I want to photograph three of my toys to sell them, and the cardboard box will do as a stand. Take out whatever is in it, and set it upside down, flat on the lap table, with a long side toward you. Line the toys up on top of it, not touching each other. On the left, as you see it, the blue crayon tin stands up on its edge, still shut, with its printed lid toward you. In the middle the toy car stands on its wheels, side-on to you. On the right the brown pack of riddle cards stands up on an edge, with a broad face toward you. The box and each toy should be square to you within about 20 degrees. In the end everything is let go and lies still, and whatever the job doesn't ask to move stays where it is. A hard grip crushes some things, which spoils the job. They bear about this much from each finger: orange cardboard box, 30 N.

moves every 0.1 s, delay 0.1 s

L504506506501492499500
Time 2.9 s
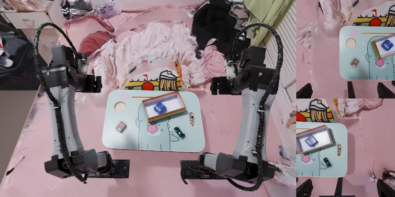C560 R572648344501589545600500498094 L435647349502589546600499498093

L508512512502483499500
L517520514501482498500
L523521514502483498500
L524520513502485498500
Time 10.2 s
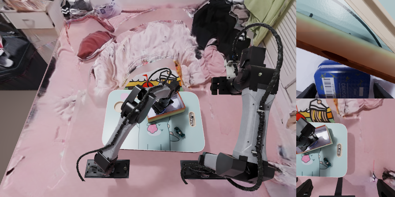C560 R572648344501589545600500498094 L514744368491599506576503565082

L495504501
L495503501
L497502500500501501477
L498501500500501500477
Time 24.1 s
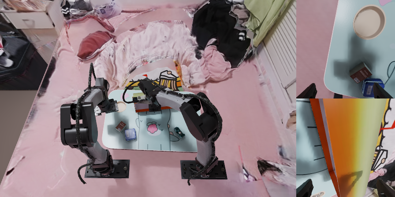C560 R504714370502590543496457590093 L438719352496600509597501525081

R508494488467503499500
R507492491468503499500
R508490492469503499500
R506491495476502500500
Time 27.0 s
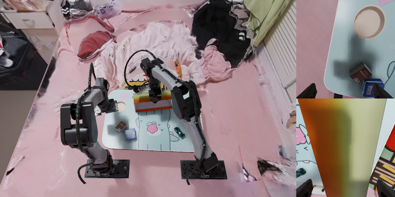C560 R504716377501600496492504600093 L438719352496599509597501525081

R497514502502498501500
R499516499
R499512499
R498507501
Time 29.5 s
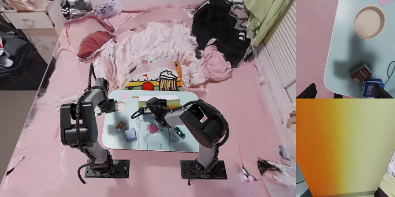C560 R512722365503567574498426567068 L438719352496599509597501525082

R498476506542510511500
R500484502535508508500
R502493498528506506500
R504501494522505504500
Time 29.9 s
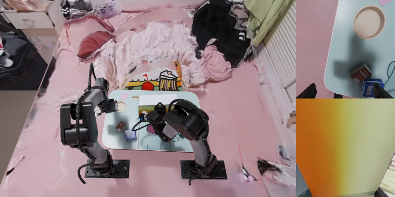C560 R512727362504545589499411545068 L438719352496599509597501525082

R505505493516504502500
R506510493510503500500
R506506495506503500500
R506503497503502500500
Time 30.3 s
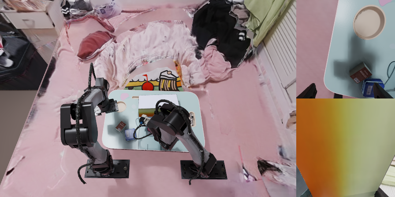C560 R511730360506531595499405531068 L438719352496599509597501525082

R508515493495501497526
R510529489489500494526
R511528487482501496515 L504500495497508502500
R512521489479504499500 L508501490495516503500
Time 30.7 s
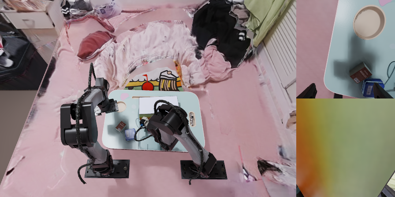C560 R512735359506536593494407536093 L438719352496599509597501524082

R512511485476506502500 L513501486492523504500
R514511477473507501500 L516501483491527505500
R507501468476506504500 L516502481490529506500
R500491463480505507500 L515502480490529507500
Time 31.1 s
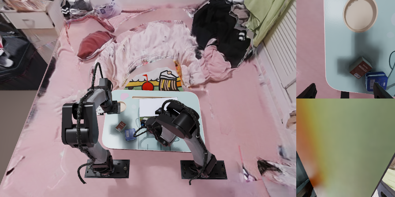C560 R514737355508556583496417556093 L442719350496600506600504505082

R499490472487504507500 L508502484492521506500
R505491473489506510500 L508503483492521506500
R515495473489509513500 L509505482491523506500
R527495471489512515460 L512506480490525507500
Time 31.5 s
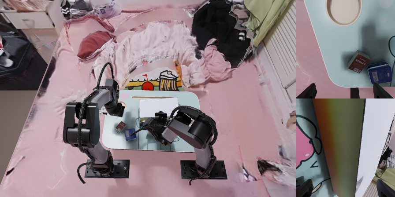C560 R513734346505568573502427568093 L446719348493600503598507482082

R534495472490514516460 L513508478490526507500
R531497480492513514471 L507508479490521506500
R529500482492514514492 L506511478489521507500
R525501482491515516495 L508513475488523507500
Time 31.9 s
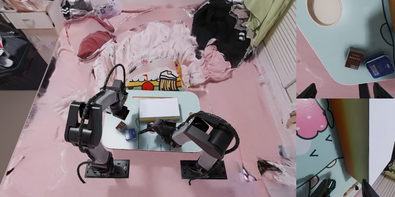C560 R524733337504578563519438576047 L451719346489599502590510458082

R521500484490517518500 L511516473487526508500
R516499486489517520500 L511517472487527508500
R512500489489517521500 L510517473487527508500
R512501487488517521500 L509517473488527509500
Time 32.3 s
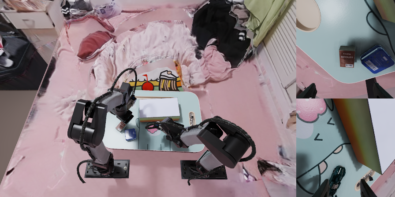C560 R530733334501584554538450577046 L457722342485599499578511438082

R511502486487517520500 L509518474488527509500
R510502486487516521500 L509519474488527509500
R509501487488516521500 L508520476488527509500
R510502486487516521500 L508520477489527508500
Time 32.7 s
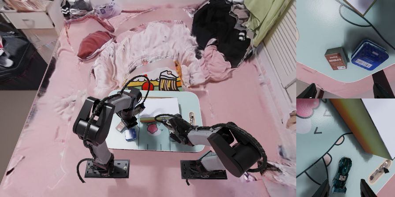C560 R536733330493590542562471573046 L463726337478598495555508417082

R504501489491511515500 L503515481492520507500
R503500491493510514500 L501514482492518506500
R503500492494509512500 L500514484493516507500
R505499494494510512500 L501515483492516507500
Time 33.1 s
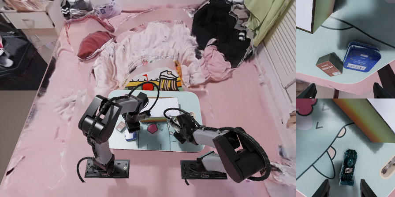C560 R538734327485593535571486568046 L466729335475597496540506409082

R503498496496508510500 L499513483493513506500
R503498498498507508500 L497511484493511506500
R504498500499507507500 L495509485494509506500
R506498501499508506500 L496510484494509506500
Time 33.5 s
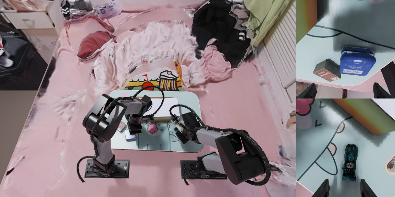C560 R540734326480593531577495563046 L468732333472596496529504404082

R507499501499508505500 L496510483494509506500
R507498501500508505500 L496511483493509506500
R505498502501506504500 L494510484494507506500
R502498501501504503500 L492508486494505506500
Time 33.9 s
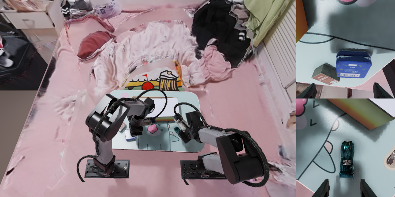C560 R542734326479593530582500558046 L470733332471595496522503402082

R500498501501503502500 L492505488495503505500
R500498501502502502500 L491505488496502505500
R500498502502502502500 L491504488496502505500
R500498503502502502500 L491504488496502505500
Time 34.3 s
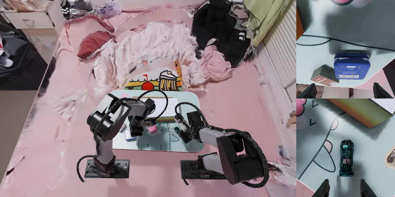C560 R542734326478593529582501557046 L470734331470595496520502402082

R500498503502502501500 L492504489496502504500
R500498503 L493502492497501503500
R499499503 L495500494498501502500
R499499503 L497499497
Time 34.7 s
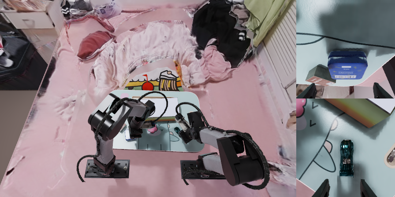C560 R542733326478593531583502556046 L469735329467594494519500402082

R500500502 L499499498
hold
hold
hold
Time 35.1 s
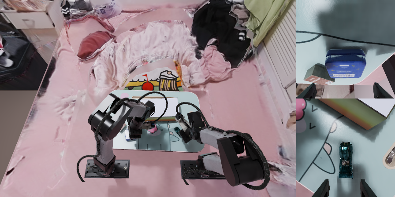C560 R542733326477592532583502555046 L468735328466594493518500402082

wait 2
L502511502
L503522504502501498500
L501527504
L500527503503500498500
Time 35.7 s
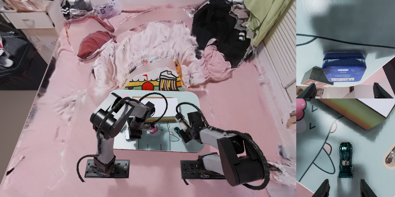C560 R542733326477592532583501555046 L468738327465593492518498402082

L500521504502500498500
L499518504502499499500
L500512504
L501508504
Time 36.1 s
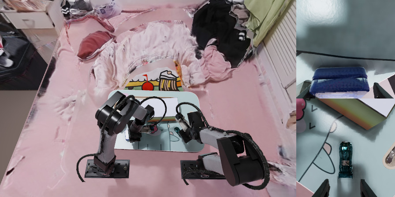C560 R542733326478592532583501555046 L467745326464593491517497402082

L501504504
L501503504
L501503504
L501503504
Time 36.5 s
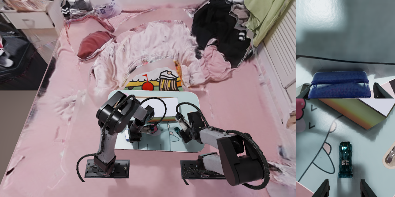C560 R542733326478592532584501555046 L467745327465593492517498402082

L500503503501500499477
L499502502501499499477
L496500496498500501487
L492498491496500503495
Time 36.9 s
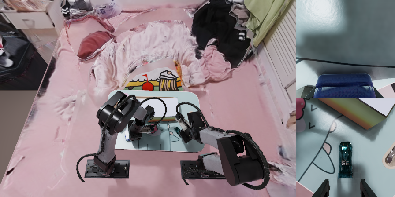C560 R542733326478592532584501555046 L467746327465594493517499401064

L496486495498499501495
L499475498499498500495
L504468505504494496505
L511464514509491492500
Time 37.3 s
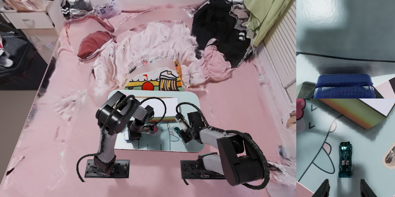C560 R542733326478592532584501555046 L466742327465593493518499402064

L514466517513487488500
L514470517515484487500
L514471517516482485500
L514473517517482484500
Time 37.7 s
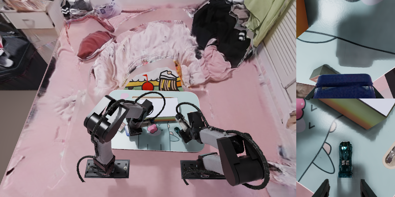C560 R542733326478592532584501555046 L469734332474596502528510404064

L515473520518481483500
L518472523519481482500
L519473525520481482500
L520473526521481481500
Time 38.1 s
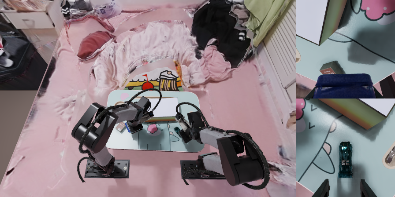C560 R542733326478592532584501555046 L472727336485598514545520413064

L519474527521481481500
L519474528522481480500
L520474530522482480500
L520474531523482480500
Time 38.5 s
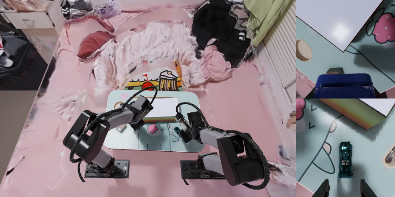C560 R542733326478592532584501555046 L475722341495596529561526425064

L520474533524481480500
L520473533525481479500
L521473534526481479500
L522472534527482479500
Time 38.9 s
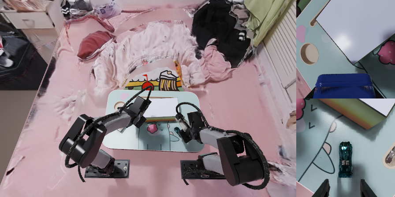C560 R542733326478592532584501555046 L478720347502589546578528444064

L522471535528482478500
L521471535529481477500
L521472535529481477500
L521474535528481477500
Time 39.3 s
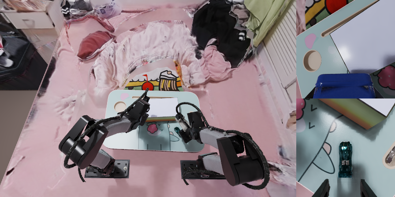C560 R542733326478592532584501555046 L481718352505579561588526460064

L520476534528480477500
L518476533528480476500
L518477532529480476500
L517478530528480476500
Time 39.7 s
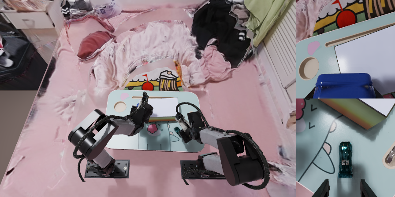C560 R542733326478592532584501555046 L484719358503566575596519479064

L515476525524484479500
L513475520520488483500
L511476517516491486500
L511482513513493489500
